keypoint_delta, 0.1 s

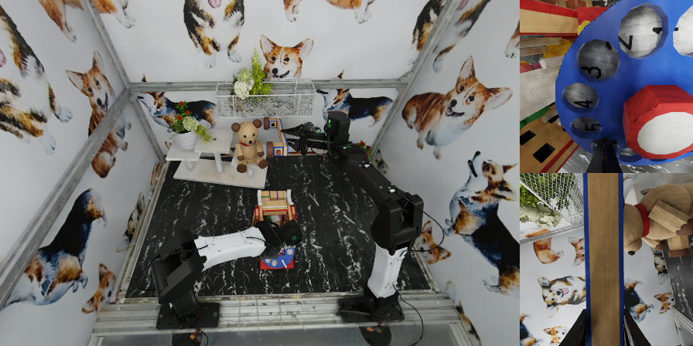R 85 511 619, -93 11 34, 2 97 -26, 31. L 23 793 352, -4 87 49, 3 49 -87, 0. Camera 884, 0 76 65, 100 0 0

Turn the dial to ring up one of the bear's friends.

R500500500500530492499470508 L527492513511499502510494509
